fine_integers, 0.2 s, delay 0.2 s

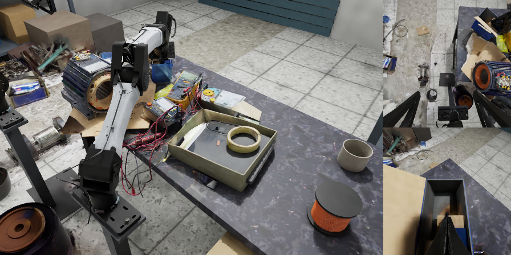R 577 60 80, 49 52 -70, 73 -69 0, 4. L 279 341 293, 45 -2 -89, -1 -100 2, 95. Camera -205 -760 635, 59 50 -64, 64 -76 0
57667,5996,7961,-24328,-10437,-10120,413,27924,34145,29342,30397,-169,7168,9460

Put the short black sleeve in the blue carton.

58092,6635,7416,-24328,-10225,-10417,1428,27925,34140,29348,30392,-172,7172,9460
